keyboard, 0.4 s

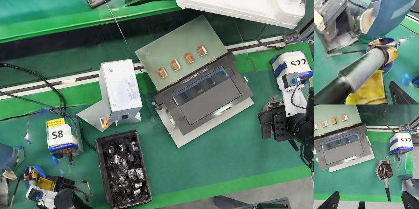R 298 855 152, -11 88 47, 98 1 22, 95. L -346 1132 -43, -79 51 36, 41 -1 91, 79. Camera 1177, 0 98 20, 100 0 0

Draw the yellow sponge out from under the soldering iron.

L> a8 f5 w1 x1
